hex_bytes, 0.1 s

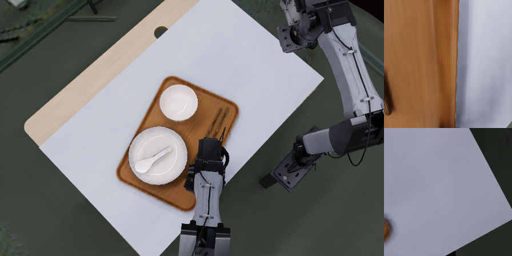R 257 933 482, -7 96 25, 96 0 27, 14. L 29 1157 119, -4 100 -6, 90 2 -43, 9. Camera 1175, 0 97 26, 100 0 0

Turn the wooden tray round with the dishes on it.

800800800800800800DB28AA82F7FD8037FE780FFF
